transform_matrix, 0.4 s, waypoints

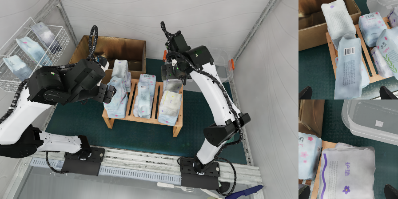R 328 -113 328, 51 6 -86, 18 -98 4, 92. L 185 168 376, 67 -17 -73, -28 -96 -4, 88. Camera -167 -34 879, 53 3 -85, 11 -99 3
right matrix: 0.843 0.183 0.506 0.328 0.177 -0.982 0.060 -0.113 0.508 0.039 -0.860 0.328; gripper: 0.092
left matrix: 0.688 -0.285 0.667 0.185 -0.234 -0.958 -0.167 0.168 0.687 -0.041 -0.726 0.376; gripper: 0.088

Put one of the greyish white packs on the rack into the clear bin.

right matrix: 0.880 0.184 0.439 0.332 0.169 -0.983 0.073 -0.112 0.445 0.010 -0.896 0.273
left matrix: 0.774 -0.317 0.549 0.206 -0.260 -0.949 -0.181 0.155 0.578 -0.002 -0.816 0.309; gripper: 0.086
